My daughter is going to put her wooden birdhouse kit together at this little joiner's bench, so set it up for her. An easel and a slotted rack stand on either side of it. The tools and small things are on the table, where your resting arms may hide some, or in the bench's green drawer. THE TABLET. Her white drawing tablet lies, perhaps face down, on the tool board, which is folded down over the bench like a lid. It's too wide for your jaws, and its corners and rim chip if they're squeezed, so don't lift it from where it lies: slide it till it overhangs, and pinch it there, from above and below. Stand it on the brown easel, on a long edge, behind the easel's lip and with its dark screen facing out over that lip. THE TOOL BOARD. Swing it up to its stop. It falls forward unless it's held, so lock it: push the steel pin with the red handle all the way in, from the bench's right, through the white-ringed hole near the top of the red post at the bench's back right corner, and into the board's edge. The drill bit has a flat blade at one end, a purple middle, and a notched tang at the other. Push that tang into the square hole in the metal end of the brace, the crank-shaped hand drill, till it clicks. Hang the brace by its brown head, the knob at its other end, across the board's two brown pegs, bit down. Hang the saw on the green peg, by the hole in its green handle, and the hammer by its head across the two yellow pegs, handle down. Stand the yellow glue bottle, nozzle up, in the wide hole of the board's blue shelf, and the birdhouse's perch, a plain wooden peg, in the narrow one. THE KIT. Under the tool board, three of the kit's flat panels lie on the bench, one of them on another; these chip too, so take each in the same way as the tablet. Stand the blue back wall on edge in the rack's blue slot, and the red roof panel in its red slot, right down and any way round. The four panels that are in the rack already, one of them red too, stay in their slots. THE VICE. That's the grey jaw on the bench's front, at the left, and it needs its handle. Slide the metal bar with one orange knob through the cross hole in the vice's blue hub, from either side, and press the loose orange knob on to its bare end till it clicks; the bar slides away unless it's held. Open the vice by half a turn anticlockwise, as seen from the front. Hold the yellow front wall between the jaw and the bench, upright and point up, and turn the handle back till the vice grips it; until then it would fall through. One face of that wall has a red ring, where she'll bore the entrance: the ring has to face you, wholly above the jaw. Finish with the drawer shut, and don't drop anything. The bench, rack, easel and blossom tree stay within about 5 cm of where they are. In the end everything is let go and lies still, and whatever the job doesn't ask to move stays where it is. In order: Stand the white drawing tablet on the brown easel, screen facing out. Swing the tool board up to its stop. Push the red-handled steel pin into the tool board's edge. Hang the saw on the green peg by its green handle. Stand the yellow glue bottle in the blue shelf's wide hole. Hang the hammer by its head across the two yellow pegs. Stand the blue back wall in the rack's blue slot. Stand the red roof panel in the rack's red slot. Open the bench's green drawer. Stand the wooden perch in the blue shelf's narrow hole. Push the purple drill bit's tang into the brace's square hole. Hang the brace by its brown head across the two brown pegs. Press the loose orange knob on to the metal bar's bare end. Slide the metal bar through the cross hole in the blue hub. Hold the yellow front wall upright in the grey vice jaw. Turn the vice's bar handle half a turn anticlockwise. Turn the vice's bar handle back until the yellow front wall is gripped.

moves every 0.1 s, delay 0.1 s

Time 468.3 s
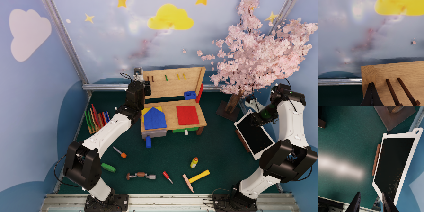C551 R620670361498598520592494539038 L478633404501505600600499499000

R465487486498497502500
R466488484498498502500
R465489482497498502500
R459491481496498501500
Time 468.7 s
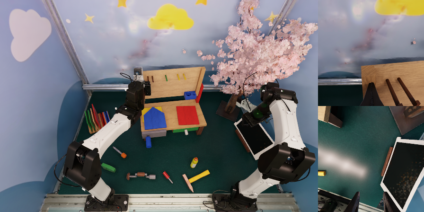C551 R609668359494598518589497545038 L478633404501505600600499499000

R467492483497498501500
R469495481497500500505
R469498480496500499505
R462500478495499499500
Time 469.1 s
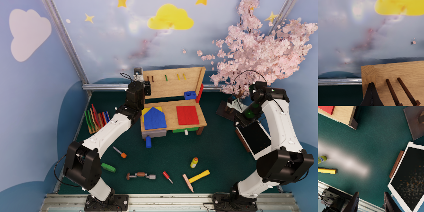C551 R596666356492599515586500551042 L478633404501505600600499499000

R471501480495500499500
R475503479495501498500
R475505478496502497500
R467506476496500497500
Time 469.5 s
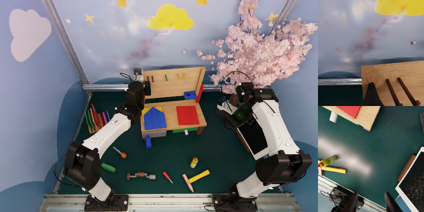C551 R584667353491599510583502555042 L478633404501505600600499499000

R475504480497501497500
R478505482498502497500
R477508481498503496500
R470511478498502496500
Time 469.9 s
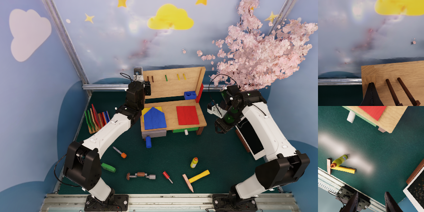C551 R573669348491599506581504559042 L478633404501505600600499499000

R478507483499502497500
R480508486500503497500
R478510486501504497500
R471514483501502496500
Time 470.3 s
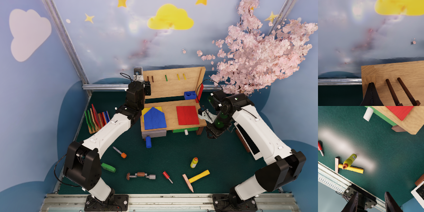C551 R563672343493600502579504561042 L478633404501505600600499499000

R479511486501502497500
R481511488502504497500
R480514488502505497500
R473519485501503497500
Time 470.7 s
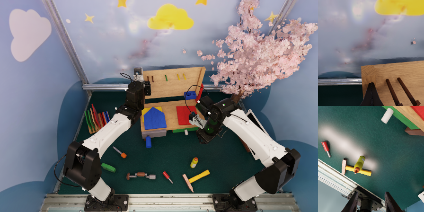C551 R553675337494600501577504563042 L478633404501505600600499499000

R480515489501503497500
R481518491502504497500
R479522490501505497500
R474528487501504496500
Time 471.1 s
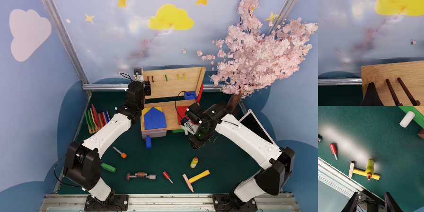C551 R544679332494600501576504565042 L478633404501505600600499499000

R480522491501503496500
R481523492502504497500
R480524491502504497500
R476530488502504497500
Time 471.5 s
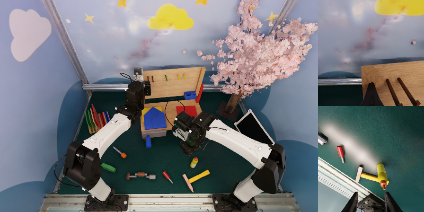C551 R535685328495600500575504566042 L478633404501505600600499499000

R482525491502503497500
R483526492502504497500
R481526492503505498500
R477532489503504497500
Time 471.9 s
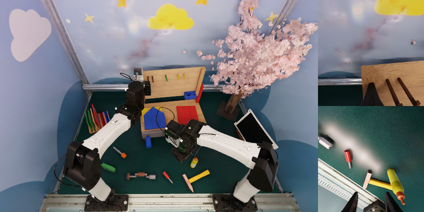C551 R527692323495600499575504566042 L478633404501505600600499499000

R484527491502503497500
R484528493503504497500
R483529493503504498500
R482533490503504498500
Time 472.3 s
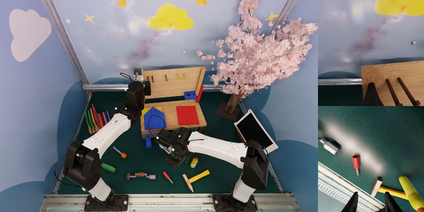C551 R520699319496600499575504566042 L478633404501505600600499499000

R487529491503503498500
R490526494503504498500
R491522497503504498500
R493522497503504498500
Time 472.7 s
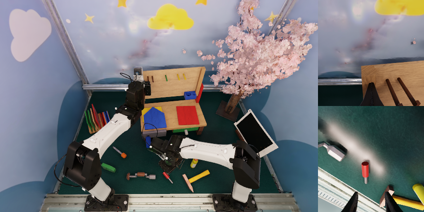C551 R514707315496600498575504566042 L478633404501505600600499499000

R495521497503503498500
R497517498503503498500
R499515499503502498500
R501515499503502497500
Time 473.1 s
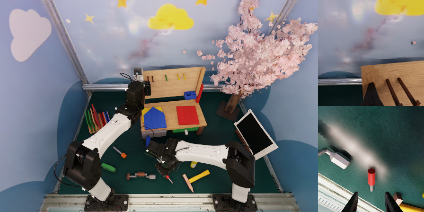C551 R510711314495600499575504566042 L478633404501505600600499499000

R501515499503502497500
R502515499503502497500
R503515499503502496500
R505512500503502496500
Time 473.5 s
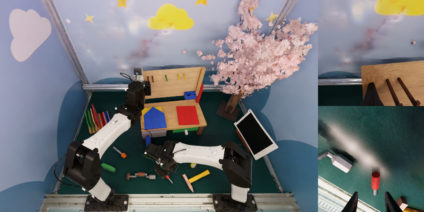C551 R509713312495600499575505566042 L478633404501505600600499499000

R506510501503502496500
R507508502503502497500
R507507503503502497500
R508507503503502497500
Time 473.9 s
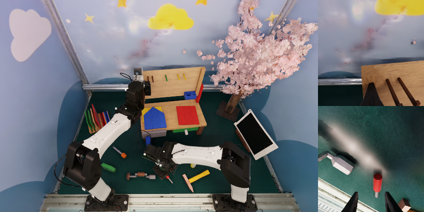C551 R508714312495600499575504566042 L478633404501505600600499499000

R508507503503502496500
R507506502502502497500
R505503502502501498500
R503502501
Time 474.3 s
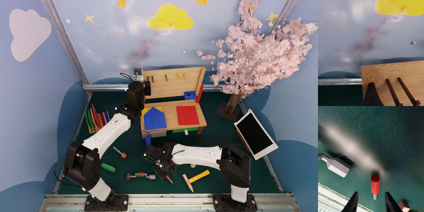C551 R509715313497600501576502565042 L478633404501505600600499499000

hold
hold
hold
hold
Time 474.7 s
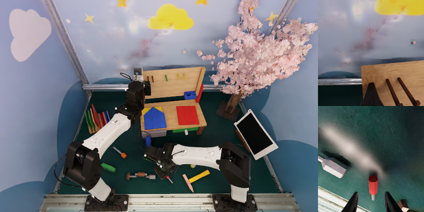C551 R510716313498600502576500564042 L478633404501505600600499499000

R502510498498499499500
R505521496497497498500
R506526497497497498500
R505526498497497498500
R500516500498498501500
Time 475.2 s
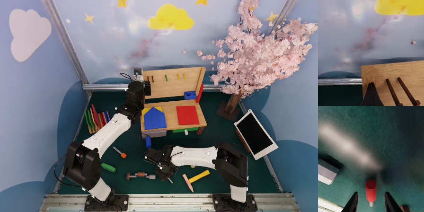C551 R512723312502600500576498565042 L478633404501505600600499499000

R497509500498498502500
R496504500498498502500
R497502499498498502500
R499502499498498501500
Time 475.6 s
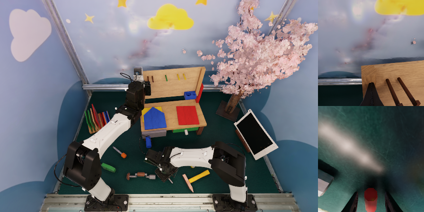C551 R512725312501600501576499565042 L478633404501505600600499499000

R499501498498498501500
R500501498498498501500
R501501498
R501501498498499500460
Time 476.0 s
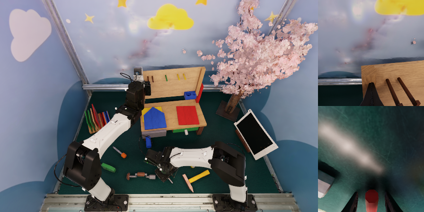C551 R511725312500600500575500566042 L478633404501505600600499499000

R500500499498499500460
R499501499498500501480
R499501499499500501486
R500498499499500500486
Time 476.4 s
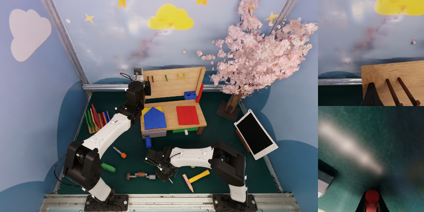C551 R512725312500600500574500567016 L478633404501505600600499499000

R500496499499500500486
R501485499
R501475499500501501490
R508460501501504504490
R512446506503507509490
